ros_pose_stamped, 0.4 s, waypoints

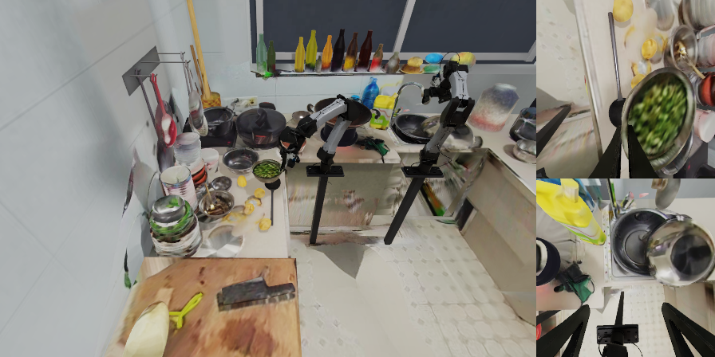R 268 -328 310, 45 -1 -89, -2 -100 0, 92. L -152 532 147, -30 44 -84, 10 90 43, 10. Camera -1185 580 1019, 74 2 -67, 2 -100 -1
right_pose: {position: {x: 0.2683, y: -0.3280, z: 0.3095}, orientation: {x: 0.972, y: -0.008, z: 0.234, w: 0.004}}
right_gripper: {position: 0.0922}
left_pose: {position: {x: -0.1517, y: 0.5317, z: 0.1468}, orientation: {x: -0.013, y: -0.960, z: -0.228, w: 0.162}}
left_gripper: {position: 0.0099}

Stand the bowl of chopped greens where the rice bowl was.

right_pose: {position: {x: 0.2683, y: -0.3279, z: 0.3097}, orientation: {x: 0.972, y: -0.008, z: 0.234, w: 0.004}}
left_pose: {position: {x: -0.0389, y: 0.4874, z: 0.1347}, orientation: {x: -0.240, y: -0.930, z: -0.266, w: 0.083}}
left_gripper: {position: 0.0000}
